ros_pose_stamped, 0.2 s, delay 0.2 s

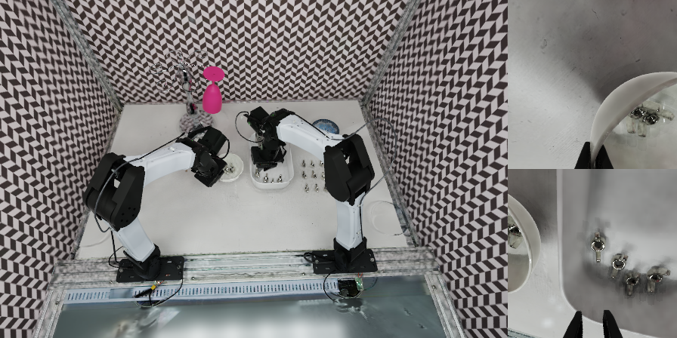R 310 -58 102, -1 18 -98, 15 -97 -17, 19. L 298 102 68, 20 -19 -96, 73 -63 28, 6. Camera -184 -2 891, 53 -3 -85, -4 -100 1
right_pose: {position: {x: 0.3100, y: -0.0585, z: 0.1016}, orientation: {x: -0.993, y: -0.075, z: -0.002, w: 0.088}}
right_gripper: {position: 0.0189}
left_pose: {position: {x: 0.2982, y: 0.1023, z: 0.0684}, orientation: {x: 0.900, y: 0.412, z: 0.054, w: 0.128}}
left_gripper: {position: 0.0056}

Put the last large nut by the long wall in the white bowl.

right_pose: {position: {x: 0.3208, y: -0.0577, z: 0.0753}, orientation: {x: -0.995, y: -0.071, z: -0.038, w: 0.056}}
right_gripper: {position: 0.0193}
left_pose: {position: {x: 0.2981, y: 0.1023, z: 0.0684}, orientation: {x: 0.901, y: 0.412, z: 0.054, w: 0.128}}
left_gripper: {position: 0.0000}
